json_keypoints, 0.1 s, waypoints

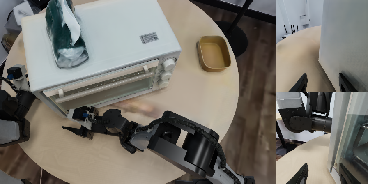R 246 210 84, 22 97 -8, 98 -22 3, 54. L 424 335 84, 96 -23 -18, -21 -97 10, 55. Camera 58 -3 730, 40 -4 -92, -5 -100 2
{"right": {"points": [219.9, 93.6, 93.6, 210.2, 218.4, 83.2, 282.6, 202.2, 85.6]}, "left": {"points": [308.8, 361.7, 106.4, 415.6, 298.0, 88.0, 431.6, 371.0, 80.8]}}

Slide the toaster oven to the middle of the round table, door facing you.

{"right": {"points": [240.0, 93.1, 95.9, 243.8, 218.7, 87.6, 315.7, 193.6, 90.9]}, "left": {"points": [311.2, 341.4, 107.7, 410.6, 266.0, 90.8, 434.7, 338.0, 83.2]}}
